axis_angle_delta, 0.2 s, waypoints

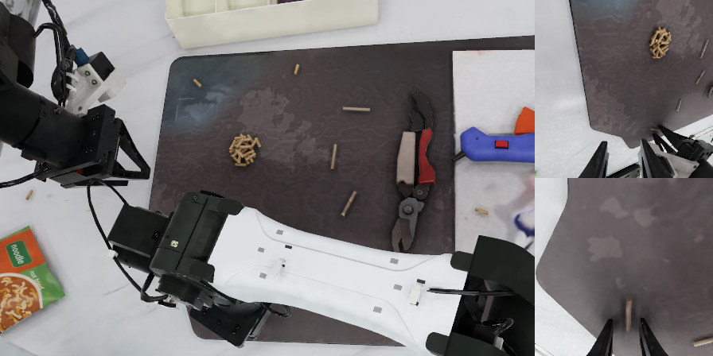R 151 165 16, 0 1 -100, 88 -48 -1, 26. L 280 306 106, -1 -42 -91, 0 -91 42, 29. Camera 10 11 719, 39 20 -90, 7 -98 -18

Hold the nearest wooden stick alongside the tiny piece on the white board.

right position: 0.1 -0.2 -0.4; rotation: 1.00 -0.07 -0.06 0.2; gripper: 2.4
left position: 0.0 0.0 0.0; gripper: 2.8
